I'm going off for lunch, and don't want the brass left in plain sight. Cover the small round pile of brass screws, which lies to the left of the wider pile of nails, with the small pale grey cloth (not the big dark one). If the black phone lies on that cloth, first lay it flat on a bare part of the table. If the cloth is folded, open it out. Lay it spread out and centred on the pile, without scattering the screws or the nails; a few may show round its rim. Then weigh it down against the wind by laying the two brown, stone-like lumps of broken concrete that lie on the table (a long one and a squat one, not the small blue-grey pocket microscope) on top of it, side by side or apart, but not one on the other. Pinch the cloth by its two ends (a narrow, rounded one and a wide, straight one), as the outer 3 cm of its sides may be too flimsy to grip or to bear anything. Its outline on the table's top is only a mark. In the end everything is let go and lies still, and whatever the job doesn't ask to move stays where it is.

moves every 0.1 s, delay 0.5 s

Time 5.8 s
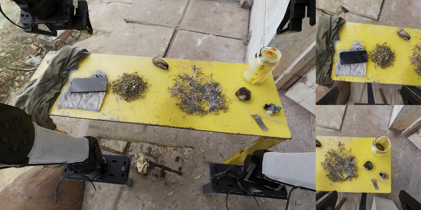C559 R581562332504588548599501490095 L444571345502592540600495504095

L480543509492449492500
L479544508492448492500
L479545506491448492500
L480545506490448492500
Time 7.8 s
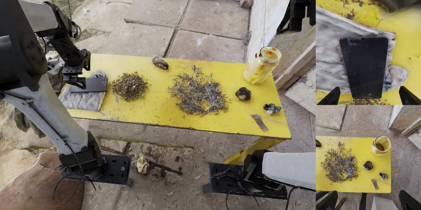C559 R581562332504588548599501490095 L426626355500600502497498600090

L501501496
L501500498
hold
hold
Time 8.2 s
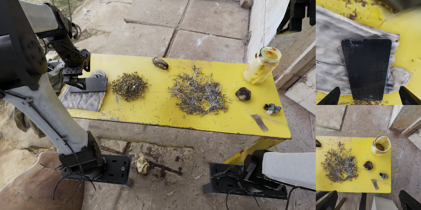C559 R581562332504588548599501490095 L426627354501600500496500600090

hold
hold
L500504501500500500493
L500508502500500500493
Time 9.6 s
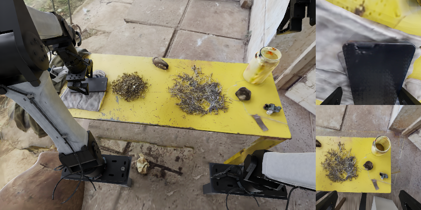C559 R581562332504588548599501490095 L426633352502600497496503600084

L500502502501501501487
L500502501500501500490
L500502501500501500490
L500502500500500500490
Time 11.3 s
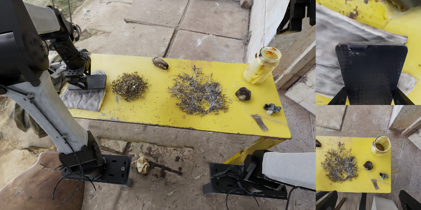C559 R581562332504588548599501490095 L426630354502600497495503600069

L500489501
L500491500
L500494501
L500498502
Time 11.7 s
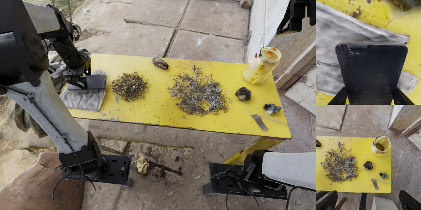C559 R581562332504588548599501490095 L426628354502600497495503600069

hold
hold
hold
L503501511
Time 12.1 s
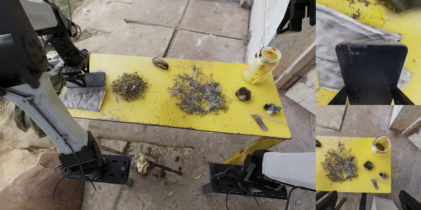C559 R581562332504588548599501490095 L426625354502600498495502600069

L505502520500502500490
L512505542500504500490
L517513556498506500490
L521519563496506499490
L521521562495506499490
L517525549494504499490
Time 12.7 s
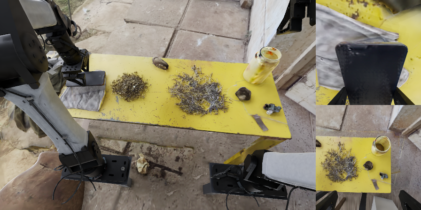C559 R581562332504588548599501490095 L426623357501600501496499600069

L514531537494502499490
L509536516492501499490
L506538506492500499490
L502532498493500500490
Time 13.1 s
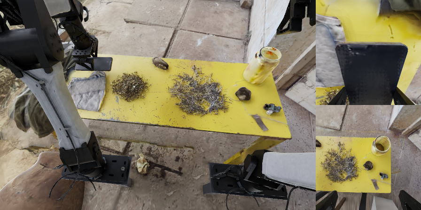C559 R581562332504588548599501490095 L433624380501600504504496600069

L501525497495499500490
L500518497497500500490
L500516498
L500516498497500500514
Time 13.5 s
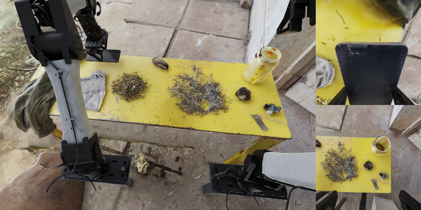C559 R581562332504588548599501490095 L436631392501600502506498600069

L500516497497500500513
L500516497497500500510
L500516497497500500500
L500516496497500500500
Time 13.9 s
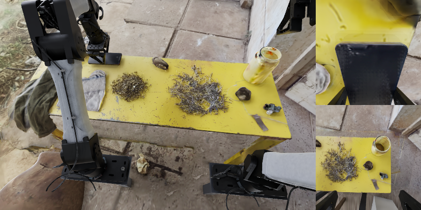C559 R581562332504588548599501490095 L436633392501600501506499600069

L500515495496500500500
L500507495496500500500
L500495496
L498475489
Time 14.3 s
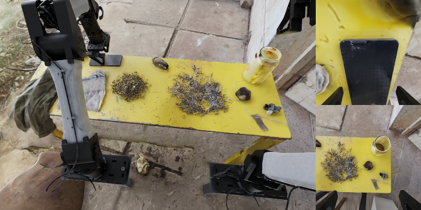C559 R581562332504588548599501490095 L436633392501600501506498600081

L496462481
L491457461501501500485
L486452443502502500485
L481457430503503501479
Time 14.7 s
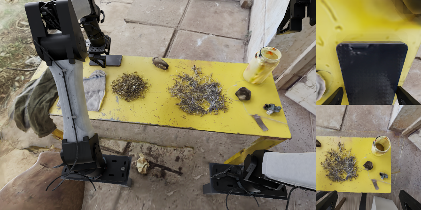C559 R581562332504588548599501490095 L436637391501600498506502600081

L476467433506504501486
L476480434507505501480
L477488434506506501487
L478491437507507501490
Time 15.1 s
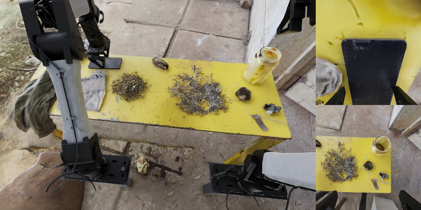C559 R581562332504588548599501490095 L437632379502600493506507600067

L478492440507507502500
L482497450507506502500
L485504459506506502500
L489506473506506502500
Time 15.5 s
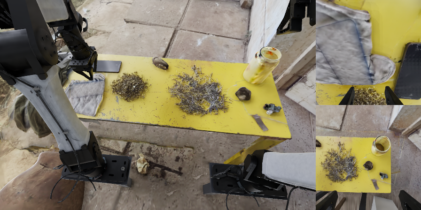C559 R581562332504588548599501490095 L430626353503600492507508599041

L491505483505505502500
L492499496506504502500
L493495502505503503500
L495493504505502502500
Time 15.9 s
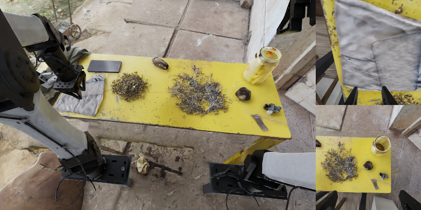C559 R581562332504588548599501490095 L425627333503600495509505599038

L496493502504502502500
L496493501504502502500
L497493501503501502500
L497494501503501501500
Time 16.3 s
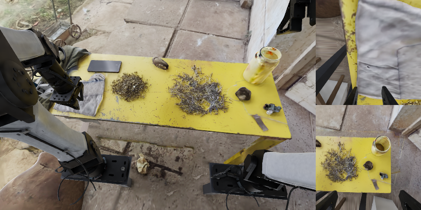C559 R581562332504588548599501490095 L424630328503600495512504599038

L498497500
hold
hold
hold
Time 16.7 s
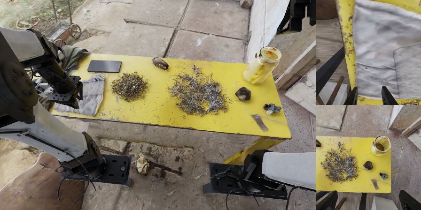C559 R581562332504588548599501490095 L424629329502600498513502599038

hold
L499502496500502500495
L498505491500504500495
L496513487500506500500
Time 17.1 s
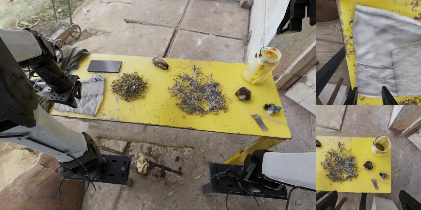C559 R581562332504588548599501490095 L423628329501600499513501599038

L495518485500507500500
L496521491501506500500
L497520498501505501500
L497514504502503501500
L497511506
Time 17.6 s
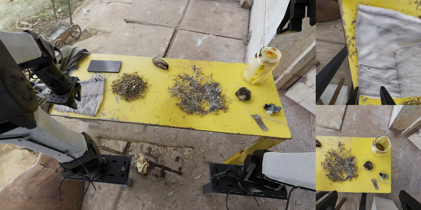C559 R581562332504588548599501490095 L423630326502600499516501599033

L498509504
L499508502
L500508501499501500468
L500507501499500500468
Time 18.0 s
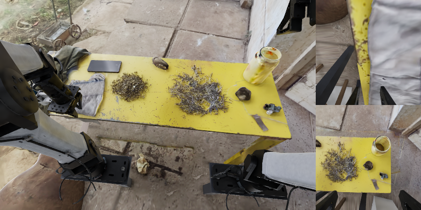C559 R581562332504588548599501490095 L422635323502600499520501598033

L501508498498500499487
L501507498498500499493
L501506498498500499493
L502506497498500499493
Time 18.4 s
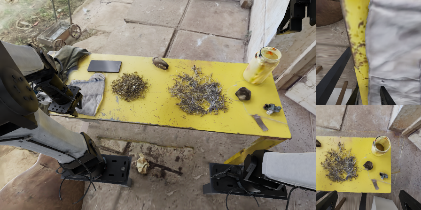C559 R581562332504588548599501490095 L421635324501600501521499598013

L502506497
L502506497
L502506497
L502506497
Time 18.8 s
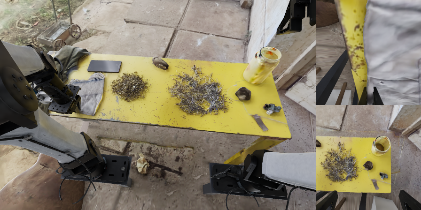C559 R581562332504588548599501490095 L421636324501600501521499598009

L502506497
L502506497
L502506497
L502506497
R490504500499500501493 L502500499
R479509501499499501493 L502494500
R456519502497499503489 L502479506498501499493
R440525502497500504492 L501465511499502499493
R431528504497502505489 L497451519502507498493
R431529506498505505492 L495445522505512498493
R432529508498507505489 L493445522507520496493
R431531510498508505492 L494447521508527494493
R430532512497508506489 L494455518506535492493
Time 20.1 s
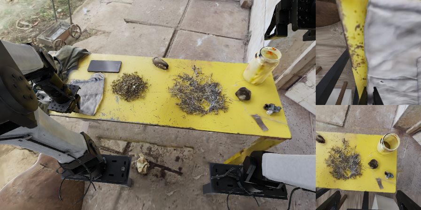C559 R567568332498590544600504497082 L421632325501600500521500598009

R429533512497508506493 L496463518505541492493
R428533512498507506489 L499472516504545492493
R426533511498507506492 L502476513504547492493
R425533511498506506489 L504480511504546492493
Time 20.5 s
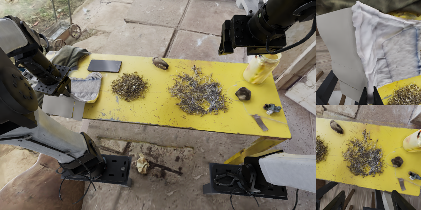C559 R542578332492592538600508502068 L417616334501600508536492593009

R423531511498505507493 L506484509504546493493
R421526513499504508489 L509488507503544493493
R419523513500504509492 L511490505503543493493
R418525511499503509488 L514491505502541494493
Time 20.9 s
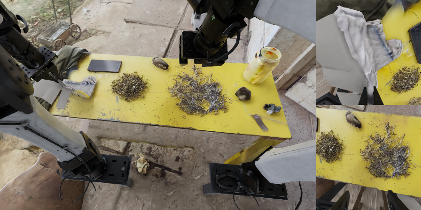C559 R517590333488594532599512501055 L413607341510599510568486572009

R417527508497502509492 L517492504502539494493
R417528507496501509490 L519492504502537495493
R418529505496501508494 L520492504502536495493
R427531503496500507500 L517492504501529496493
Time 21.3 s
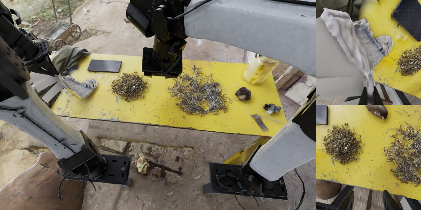C559 R493602335485595527599516500042 L412604343518598505591482538009

R436533501496500506500 L514493503501523496493
R452535500497501503500 L510494501501514497493
R462535500498501502500 L507494500500508497493
R473529499 L506494500500505498493
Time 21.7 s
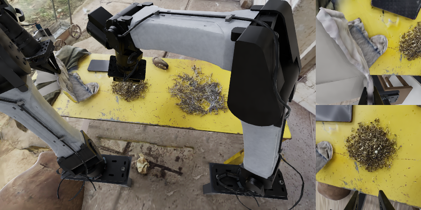C559 R467612338478595524597523500029 L416604345521598498598479503009

R480522499 L506494501500503498493
R487512499 L505494501
R491505500 L505494502
R493502499 L505495502
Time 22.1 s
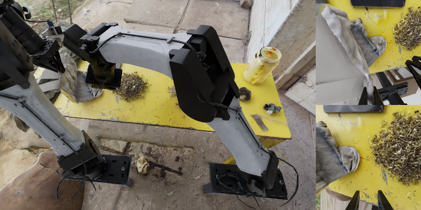C559 R449623339474594522596526499029 L418604345523597495596477487009

R494502499 L505497501
R495504498 L504499500
R496505498 L502499500
R496505498
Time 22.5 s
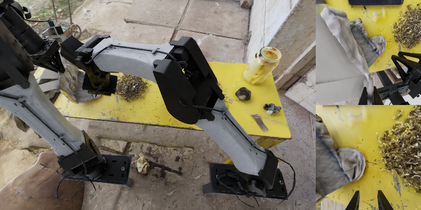C559 R446628339474594521596526499029 L418603345523597495596477485009

R498504499
hold
hold
hold
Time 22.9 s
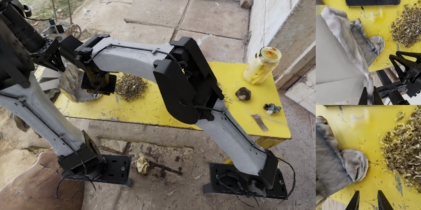C559 R445628339474594522596527499029 L419602345523597494596476484009

hold
hold
R499500505500497500500
R498501509501495500500
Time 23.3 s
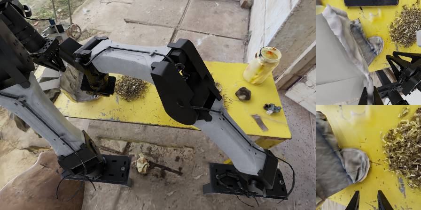C559 R444629338474594521596527499029 L419602345524597494596475484009

R497504518502489501500
R498509523502483500500
R500516525502484500500
R502520524502487500500
R503521513501490499500
R500518507501493500500
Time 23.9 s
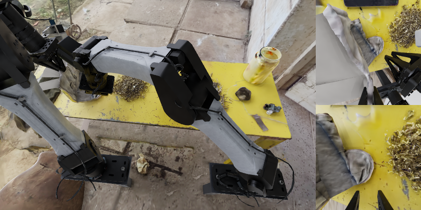C559 R442629339471593521596529503029 L419602345524597494596475484009

R499513503501495500500
R501511503
R503511502
R505511501
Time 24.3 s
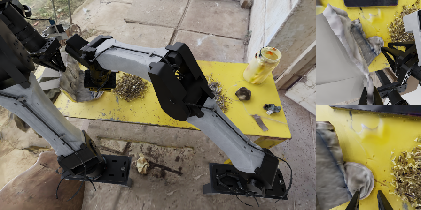C559 R442634346469593519595529514029 L419602345524597494596475484009

R506511500499499498471
R506511500498499498471
R507511500498499498487
R508510499498499497488
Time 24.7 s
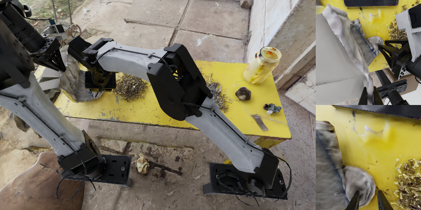C559 R440635347467592520594530517029 L419602345524597494596475484009

R508509499498499497488
R508509498498499497490
R508509498498500497490
R508508498498500497490
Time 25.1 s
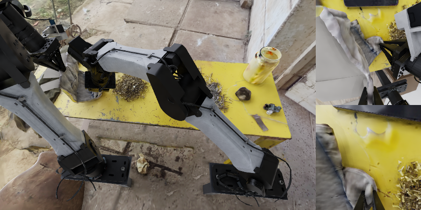C559 R440635347466592520593531518013 L419602345524597494596475484009

R508508498499500496490
R508508498499500496490
R508508498499500496490
R508508498498500496490
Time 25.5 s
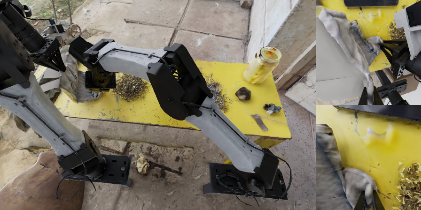C559 R440636347465592520593532519013 L419602345524597494596475484009

R508508498498500496490
R508503498498500496490
R508498498498500496490
R510485498498500496490 L500500501
R510471498499501497490
R515457498 L501501502
R518446498499502499490 L501502502500499500493
R528435499500503500490 L504503504500497500493
R534421501501505502490 L507505506501496501493
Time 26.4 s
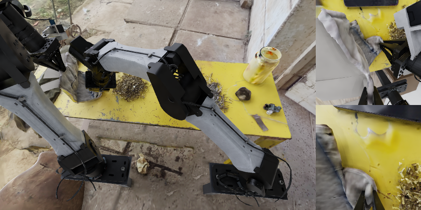C559 R441635347466592519593530519013 L419602345524597494596475484009

R544420501501506503490 L516508508500496501493
R551430500500507502490 L523511508500495501493
R560450499499508499490 L535510508500494501493
R563464498498508498490 L543507510501493502493
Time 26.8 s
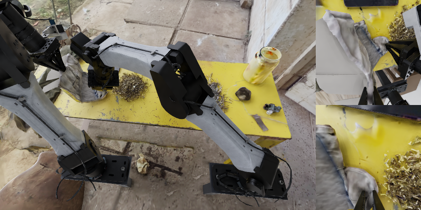C559 R447632346473595515596525516013 L419602345524597495596475484009

R562473497498507498490 L552503511502492502493
R559476499499506498490 L557501511503491502493
R548480500500504500490 L550504509503491501493
R537484500500503500490 L541507508502490501493
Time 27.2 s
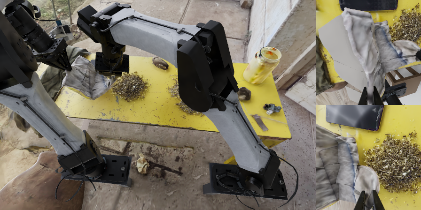C559 R462614348475595516597524508013 L425606348523597493596476485009

R522491499 L525513506502491501493
R510496499502500501490 L514517504502492502493
R504501498503499501490 L504521503503493502493
R500502501504500502490 L499523504503495503493
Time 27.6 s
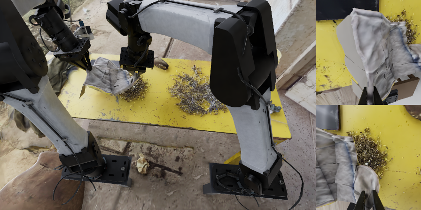C559 R484613348483598513598518498013 L443608351520598494597479485009

R501504502505500501490 L496524505504496504493
R500505504506500501490 L493525504504498505493
R500505505506500500490 L492527503503498507493
R501506506506500499490 L491528503503498508493
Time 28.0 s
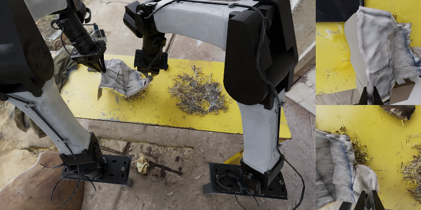C559 R491618347487599509599514495013 L450613351520598493597479491009

R500506507505500499490 L492527503502498507493
R501509506504500498490 L493527503501499507493
R500510505504500498490 L494525502501499506493
R500512503503500499490 L495524501501499505493
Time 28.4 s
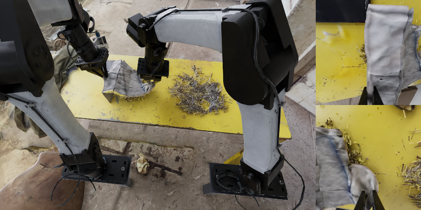C559 R493625346489599509599511495013 L449620351518598495598482492009

R500508502 L496519501501498504493
R499503503 L496515501500498503493
R497498503 L497511501
R498496501 L497509499
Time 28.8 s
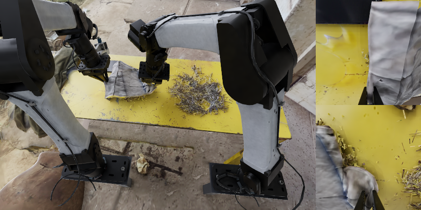C559 R494630347491599511599510495013 L447627352513599497599486491009

R499496500 L497508498
R500497500 L497507498
R500496500 L497507498
R501496500 L498506498
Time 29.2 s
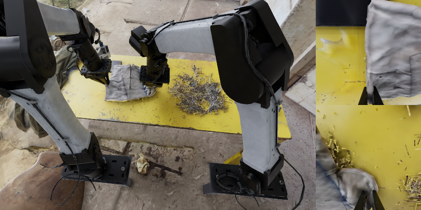C559 R494633347491599512599510495013 L447630353512599498599488491009

R501496500 L498504498
R500496500 L499502499
R499496501
R499496501
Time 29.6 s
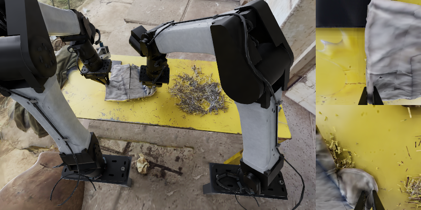C559 R494633348490599513599510495012 L447631353512599498599488492009

R499496501
R499496501
R499496501
R499497501
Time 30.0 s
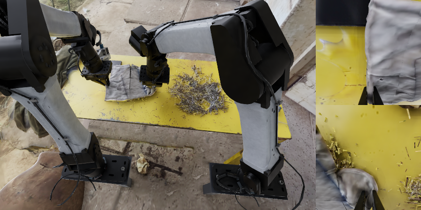C559 R494633348491599513599510495012 L446632352511599497599489493009

R499497501
R499497500
R499497500
R499497501
R499497501
R499497500
R499498500
R500498500
R500498500
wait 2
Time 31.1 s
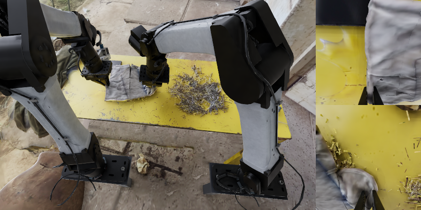C559 R494632348491599514599510495012 L446632352511599497599489493009

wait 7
R500500500500500500516 L500500499500500500521
R500500499500500500516 L500500499500500500521
R500500500500500500514 L500500500500500500516
R498500502
R498500502
R497500502
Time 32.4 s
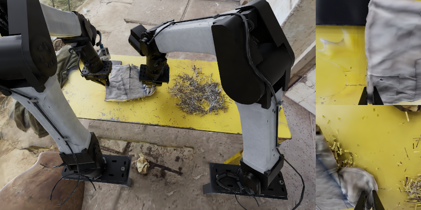C559 R494632348491599514599510495014 L446632352511599497599489493013

R498493502 L501494499
R499487502 L500489499
R504471501500499500500 L497478502500500500509
R509459500499497499500 L494467506501500502509
